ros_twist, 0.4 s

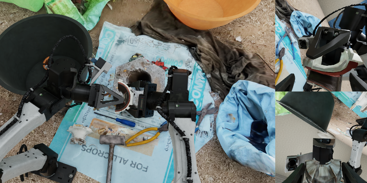R 240 2 286, 2 94 -33, -83 -16 -53, 64. L 222 16 294, 21 -96 -18, -45 -26 85, 94. Camera -134 -162 1051, 46 15 -87, 32 -95 0

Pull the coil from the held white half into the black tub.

right_twist: {linear: {x: 0.001, y: 0.000, z: -0.001}, angular: {x: -0.01, y: 0.00, z: -0.01}}
right_gripper: {position: 0.024}
left_twist: {linear: {x: 0.000, y: 0.001, z: 0.002}, angular: {x: 0.00, y: 0.00, z: 0.00}}
left_gripper: {position: 0.094}
